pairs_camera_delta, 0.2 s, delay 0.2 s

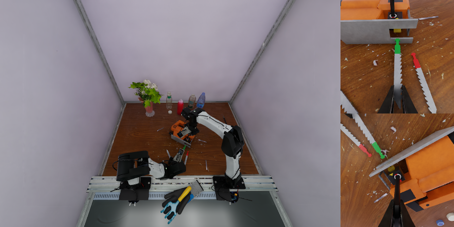R 149 158 869, -3 65 76, -51 -67 55, 9. L 71 325 845, 40 -20 89, 87 39 -31, 11. Camera 895, 1 -63 -78

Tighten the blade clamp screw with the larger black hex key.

R: position x=-2 y=+2 z=+6 rotation rx=-0.5 ry=+0.2 rz=-0.2 grip=-9 | L: position x=+0 y=+0 z=+0 rotation rx=+0.1 ry=+0.0 rz=-0.1 grip=-11
